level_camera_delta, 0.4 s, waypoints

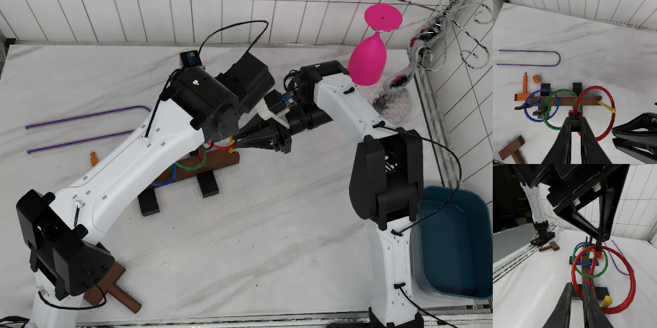R 30 674 369, -93 14 -35, -35 -1 94, 16. L -48 630 379, -21 85 49, 94 4 33, 12. Camera 849, 6 90 42, 100 -6 0

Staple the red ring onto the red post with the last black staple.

R502488493498499498499 L500505497496500501488
